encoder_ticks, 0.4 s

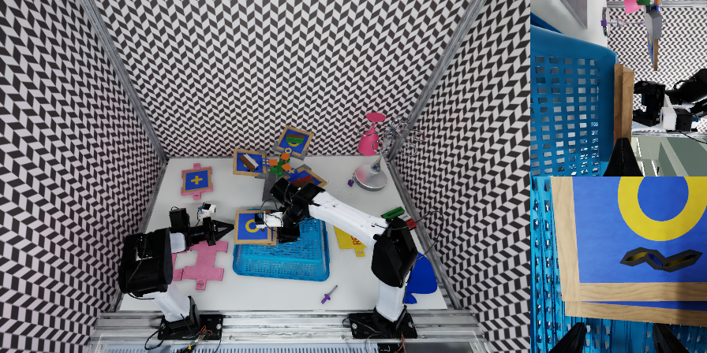R joints 45 110 94 -63 -13 -44, 267 10 122, -1 29 -96, 100 0 -1, 60. L joints 11 97 32 17 87 -42, 293 190 116, 22 -97 -4, 2 -3 100, 0. Camera -107 58 905, 63 1 -78, -1 -100 -1
2556,3295,3120,1336,1905,1545,60,2179,3156,2413,2239,3040,1569,0

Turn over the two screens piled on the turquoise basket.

2568,3332,3169,1334,1909,1560,60,2179,3156,2413,2239,3040,1569,0
